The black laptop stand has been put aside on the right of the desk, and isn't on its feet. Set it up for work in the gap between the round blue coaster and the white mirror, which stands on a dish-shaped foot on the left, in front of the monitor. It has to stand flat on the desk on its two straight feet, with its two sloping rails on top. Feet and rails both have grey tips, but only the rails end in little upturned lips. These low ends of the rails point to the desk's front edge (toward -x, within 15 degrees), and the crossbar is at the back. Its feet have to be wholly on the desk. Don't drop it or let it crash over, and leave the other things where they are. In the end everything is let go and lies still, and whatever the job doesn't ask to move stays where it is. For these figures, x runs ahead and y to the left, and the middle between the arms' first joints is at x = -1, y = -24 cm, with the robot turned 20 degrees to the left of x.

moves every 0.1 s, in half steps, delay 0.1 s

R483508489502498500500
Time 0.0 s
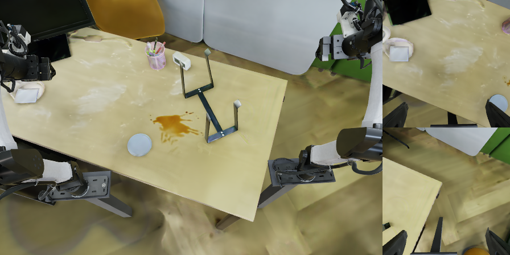C565 R604663386499587549600499504092 L383665374498587548600500505092

R465516476506496501500
R447520463518490501500
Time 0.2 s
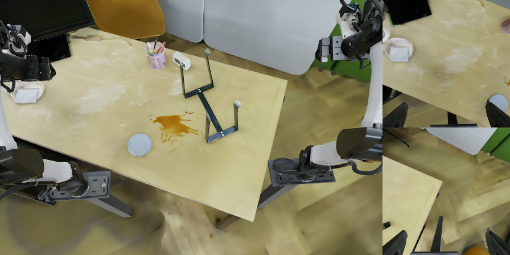C565 R602666385497588548600499506092 L383665374498587548600500505092

R436514456528488502500
R444510457526490504500
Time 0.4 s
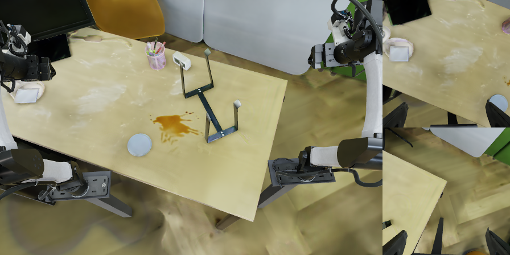C565 R597668382495584554599499512092 L383665374498587548600500505092

R446514457524490504494
R441522461524490504494
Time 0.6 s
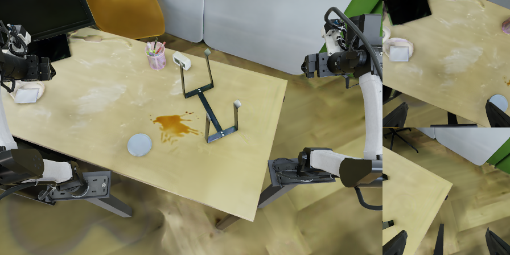C565 R592669378491580559599498516089 L383665374498587548600500505092

R446522459522492503500
R448520460519494505500
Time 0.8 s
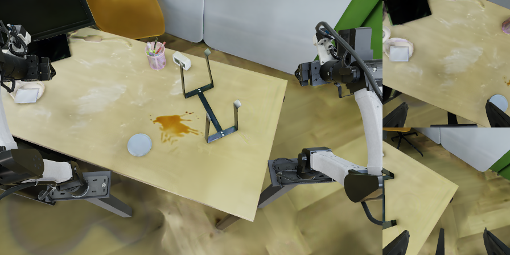C565 R586672374487576563597498523086 L383665374498587548600500505092

R449524464520496503500
R449528466518498503500
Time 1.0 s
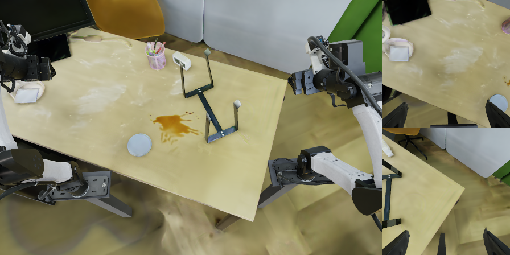C565 R580674371483573566596497528086 L383665374498587548600500505092

R453524464520502503500
R455518465521504505500
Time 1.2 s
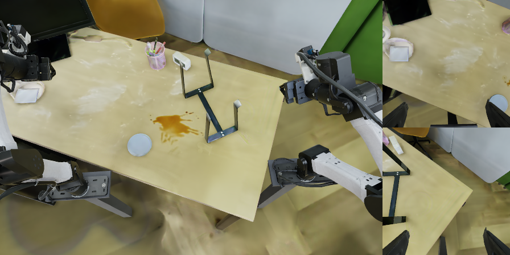C565 R574677366478570568594496534086 L383665374498587548600500505092

R459516465523506508500
R460514468525508508494
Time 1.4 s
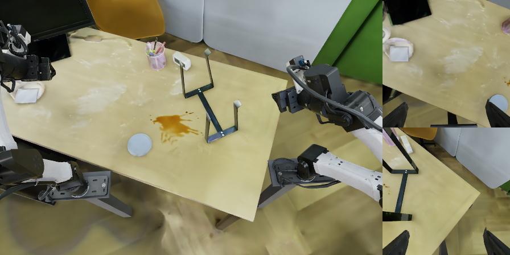C565 R568680362474567570592494540086 L383665374498587548600500505092

R460512470527510510494
R458510473528512512500
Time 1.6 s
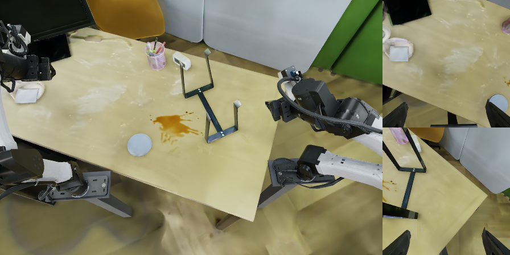C565 R562683357470564571589492544081 L383665374498587548600500505092

R459506475528514514500
R455506477530512515500
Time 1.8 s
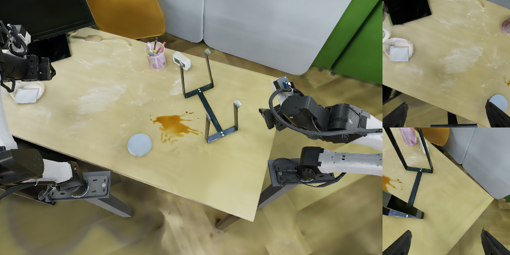C565 R558685353468559574588490547081 L383665374498587548600500505092

R453506477528510516500
R453506477529506519500
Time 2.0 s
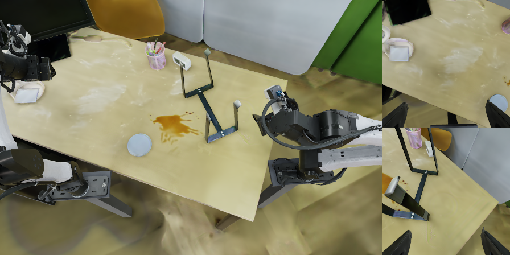C565 R553687350466555576587488548081 L383665374498587548600500505092

R457502479528504518500
R464502482526504516500
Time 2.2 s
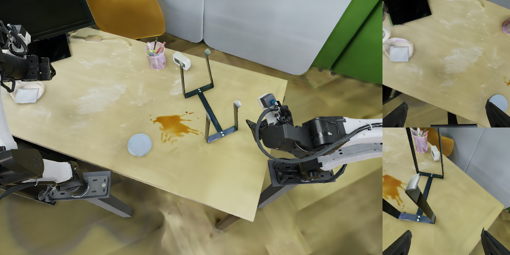C565 R548689347462549578586488549081 L383665374498587548600500505092

R472498488522504514500
R477500492520502513495
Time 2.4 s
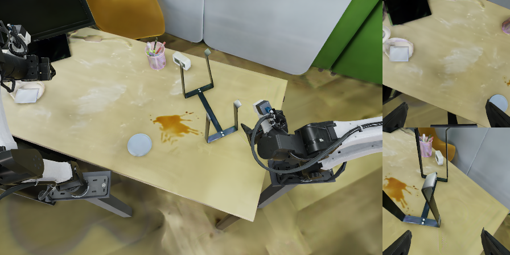C565 R544690345460545580586487550081 L383665374498587548600500505092

R482500497517502511495
R488502500515500506500
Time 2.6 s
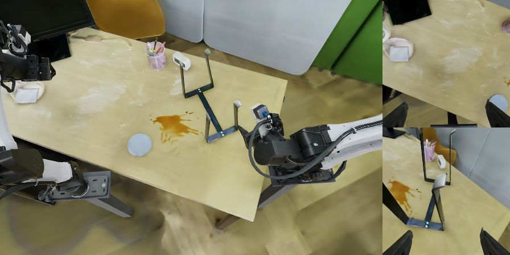C565 R542691345458541581586489549076 L383665374498587548600500505092

R490502500516500502500
R492502499514498500500
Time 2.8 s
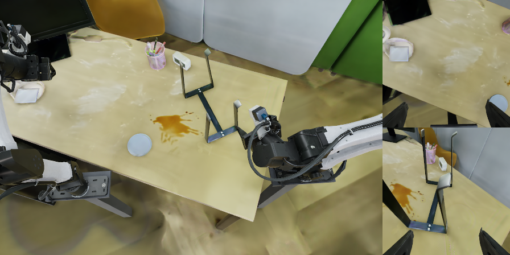C565 R541692345457538582586490550076 L383665374498587548600500505092

R492502499514498498500
R490502498514498500500
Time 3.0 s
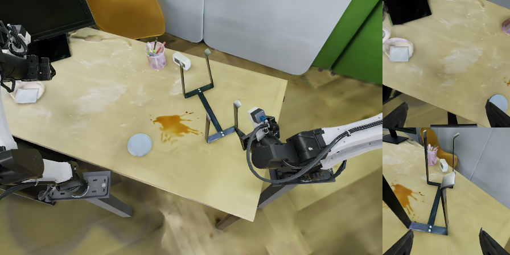C565 R540693344456536582586489550076 L383665374498587548600500505092

R492502497512498498500
R498500500510500498500
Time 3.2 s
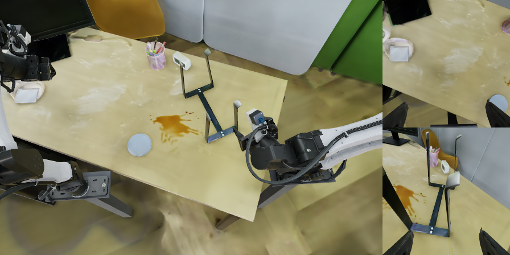C565 R539694344456535583585488551076 L383665374498587548600500505092

R500494500508500499500
R502492500508502501500
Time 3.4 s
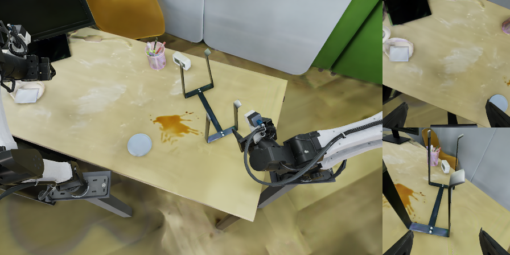C565 R539695344456535583585486551076 L383665374498587548600500505092

R502492500506502501500
R502492500506502503500
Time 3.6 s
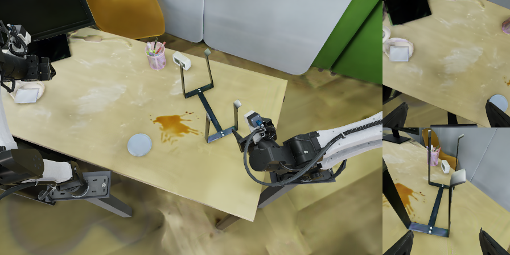C565 R538695344456534583585485551076 L383665374498587548600500505092

R502492500
R502492502
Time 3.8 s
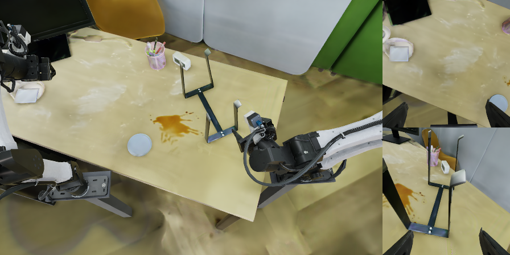C565 R539694344456533583585485551076 L383665374498587548600500505092

R502494502
hold
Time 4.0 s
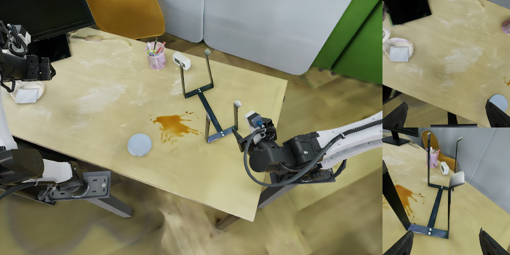C565 R539694344456532584585485550076 L383665374498587548600500505092

hold
hold
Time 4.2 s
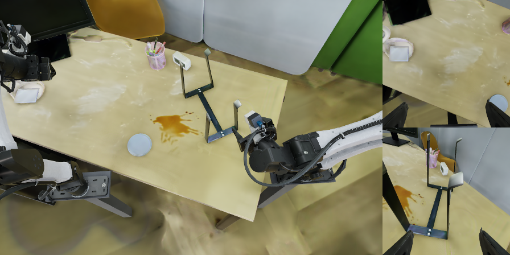C565 R539694344457532584585485550076 L383665374498587548600500505092

hold
hold
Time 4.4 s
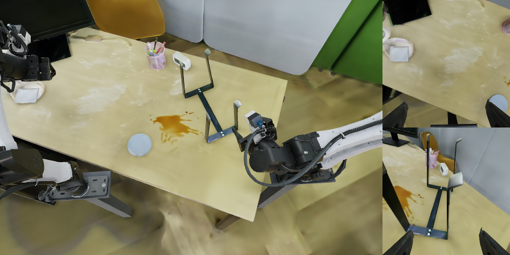C565 R539694344456532584585485550076 L383665374498587548600500505092

hold
hold
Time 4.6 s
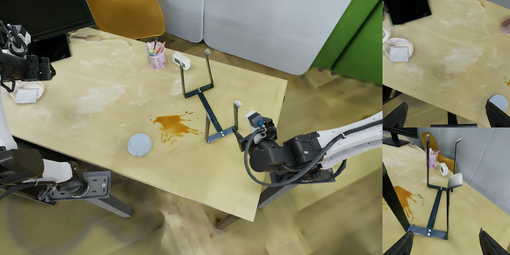C565 R539693344456532584585485550076 L383665374498587548600500505092

R493510517502504500500
R487520534506510503500
R488530549509514495494
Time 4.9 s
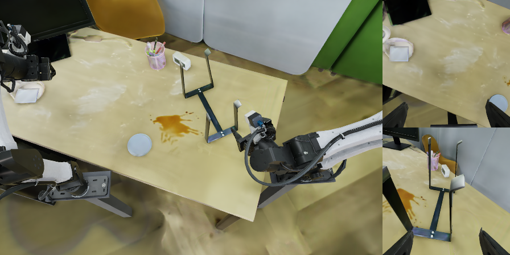C565 R537693345455528585587492548076 L383665374498587548600500505092

R492534549510514487494
R493532543511510483500
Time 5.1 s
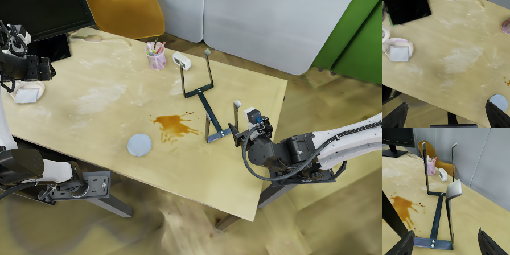C565 R535695350460526588590492544071 L383665374498587548600500505092

R494526536508508485500
R498520524504504486500
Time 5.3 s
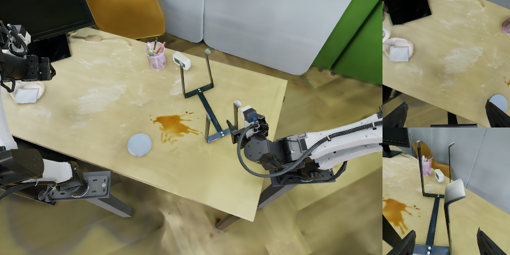C565 R535697352462524590591490541071 L383665374498587548600500505092

R497518522502502488495
R495514521501502492495
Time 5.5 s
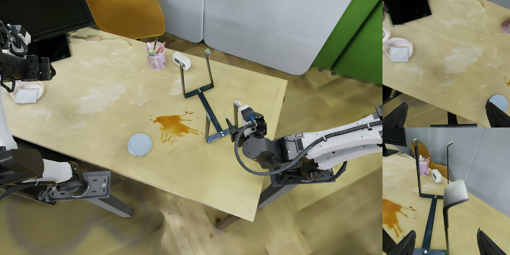C565 R535697354464523590591488539069 L383665374498587548600500505092

R493518521499500492500
R493520519500500490500
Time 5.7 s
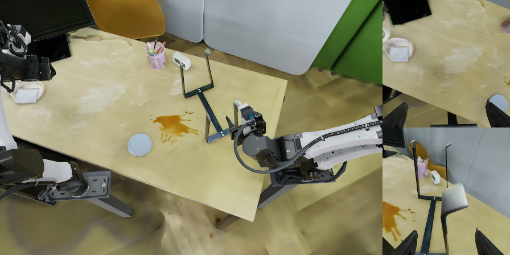C565 R534697355465522591592488538066 L383665374498587548600500505092

R493518519499500492500
R493518519499500494500
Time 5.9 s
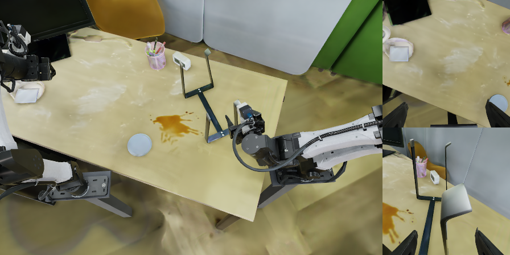C565 R534698357466522591592487538066 L383665374498587548600500505092

R496516516497498493500
R496514510497498493500
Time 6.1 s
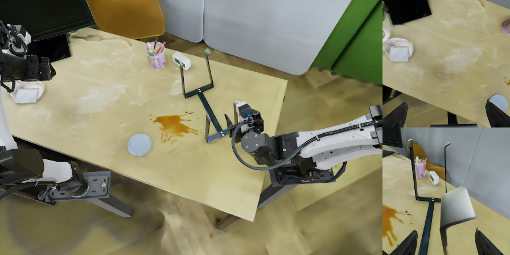C565 R534698358466522592592486537066 L383665374498587548600500505092

R495512505497498493500
R497510506497498495500
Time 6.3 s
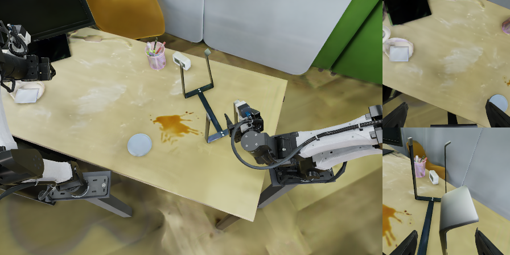C565 R533699358466522591592486538066 L383665374498587548600500505092

R497510506
R497510506
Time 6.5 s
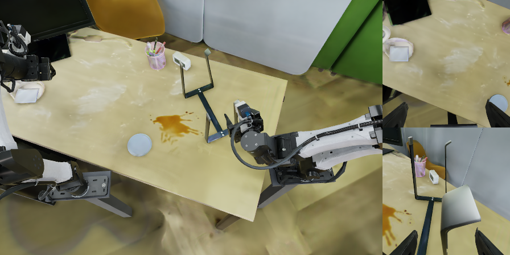C565 R533699358466523591591485538066 L383665374498587548600500505092

R495508503
R498506502
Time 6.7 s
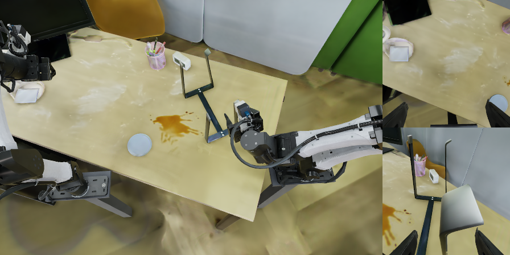C565 R533700358466524591591485538066 L383665374498587548600500505092

hold
hold
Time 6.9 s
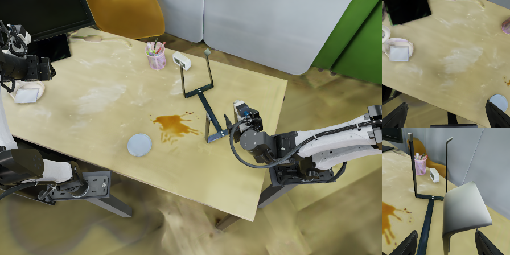C565 R533700358465524591591485539066 L383665374498587548600500505092

hold
hold
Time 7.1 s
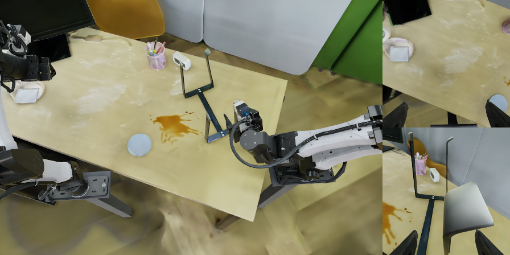C565 R533700358465524591591485539066 L383665374498587548600500505092

R500498500500500500460
R500498500500500500460
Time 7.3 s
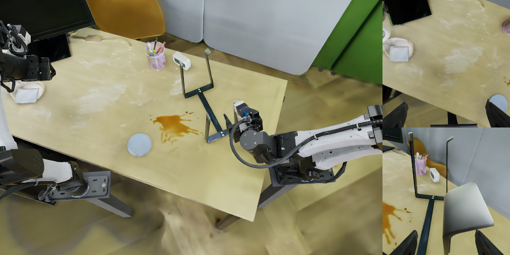C565 R533700358465524591591485539045 L383665374498587548600500505092

R500498500500500500460
R500498500500500500473
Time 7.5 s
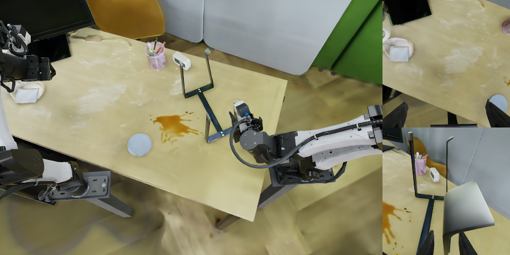C565 R533700358465524591591485539012 L383665374498587548600500505092

R500498500500500500488
hold
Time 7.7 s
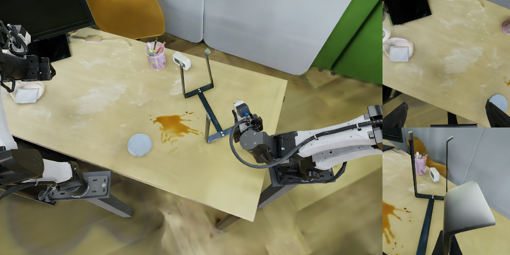C565 R533700358465524591591485539004 L383665374498587548600500505092

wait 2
R496478499502500498496
R492458499505498497496
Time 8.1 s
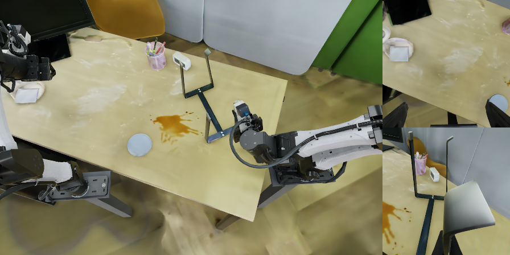C565 R533700358466525591591484539004 L383665374498587548600500505092

R481442495514490488496
R469432493523484479496
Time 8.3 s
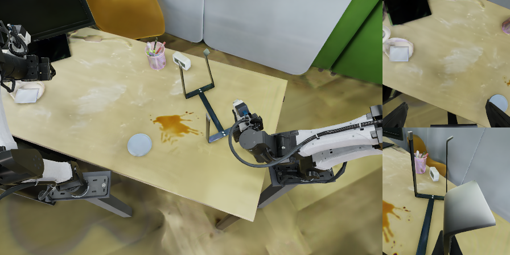C565 R533699358465526590589478540004 L383665374498587548600500505092

R457426491530482474496
R449420492535480473496
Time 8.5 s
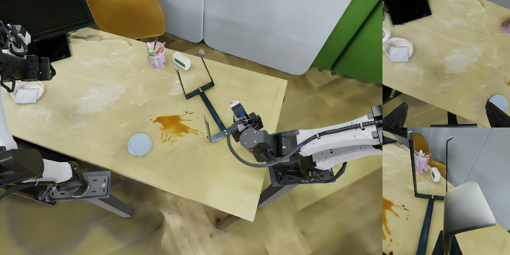C565 R531697358462523590584468544004 L383665374498587548600500505092

R439422489537480473496
R434430484537478471496
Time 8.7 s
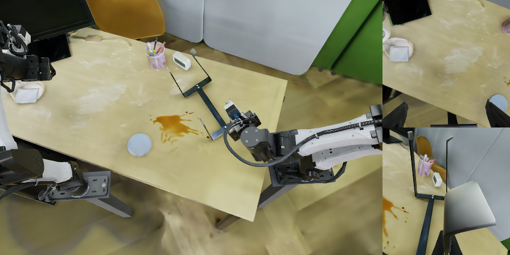C565 R527693358459519589579458545004 L383665374498587548600500505092

R424438480537478467496
R420442478537478467496
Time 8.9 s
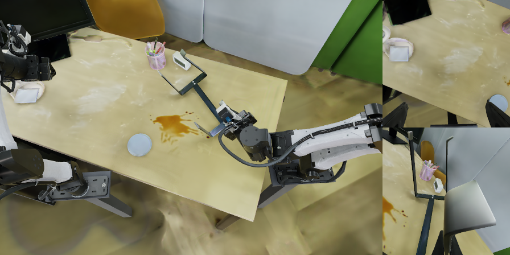C565 R522691357455515588571446545004 L383665374498587548600500505092

R413444476535476467496
R411446476535476469496
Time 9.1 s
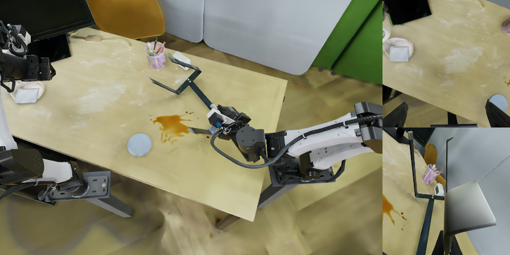C565 R516690356452513587562435544004 L383665374498587548600500505092

R405448473535474471496
R401452471535474473496
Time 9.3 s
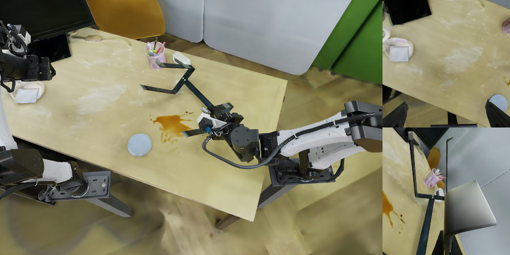C565 R510689355448512585551425542004 L383665374498587548600500505092

R397456470535472473496
R395458470537472473496
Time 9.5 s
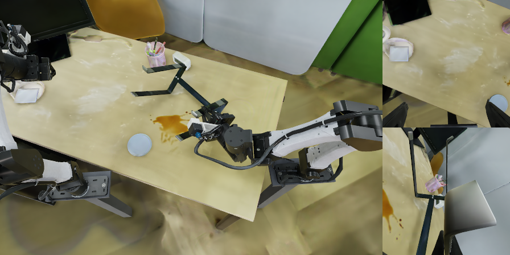C565 R503689354444511582540417539004 L383665374498587548600500505092

R399460470534472475496
R407460471531476481496
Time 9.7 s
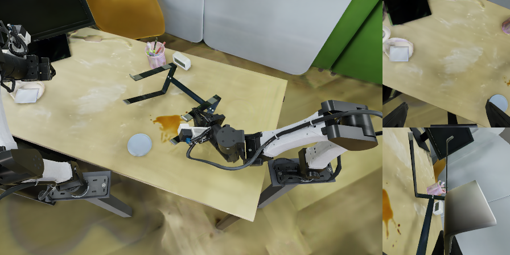C565 R495690353440511579529411534004 L383665374498587548600500505092

R423460474526478488496
R433458475521484495496
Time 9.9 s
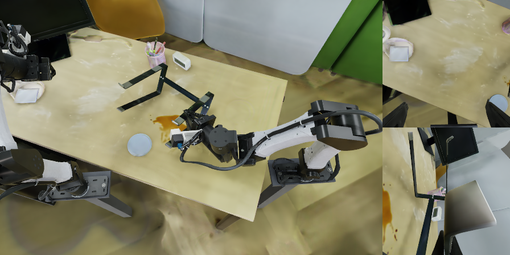C565 R490691352436511576519406530004 L383665374498587548600500505092

R443458477514488502496
R448456480511490508496
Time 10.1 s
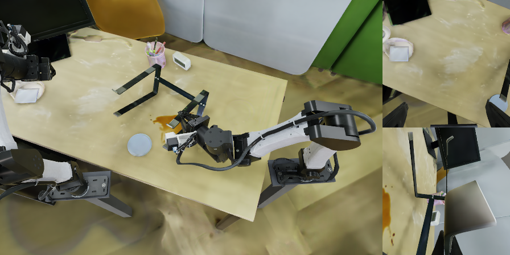C565 R486691351435512575514405527004 L383665374498587548600500505092

R456456481509492509496
R461456480506492511496
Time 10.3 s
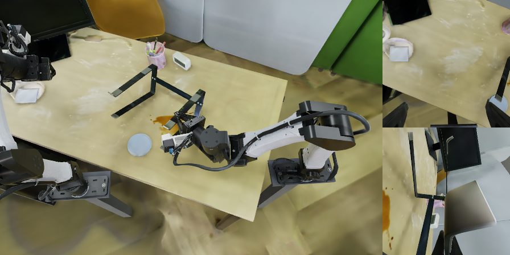C565 R484692351434512574511404525004 L383665374498587548600500505092

R464454482506494513496
R465454480504494513496
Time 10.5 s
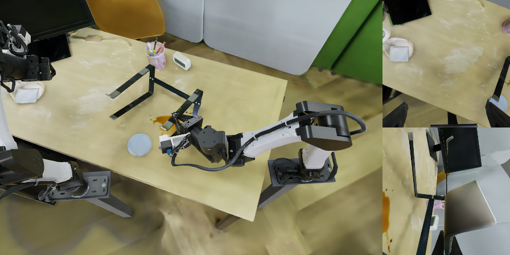C565 R482692351433512573510404524004 L383665374498587548600500505092

R465456480504494513496
R465454480504494515496
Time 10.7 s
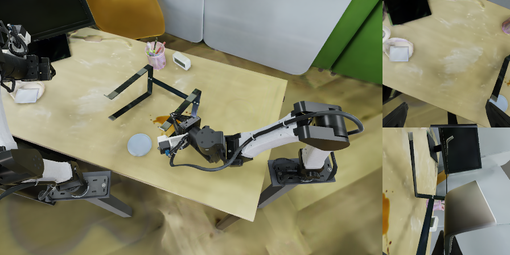C565 R481692350433511573509403524004 L383665374498588548600500505092

R472456482504494515496
R478458482504496515496
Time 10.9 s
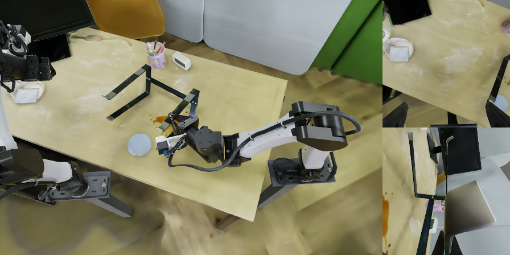C565 R480692350432512573508403523004 L383665374498588548600500505092

R480454485502496514496
R482454485502496516496
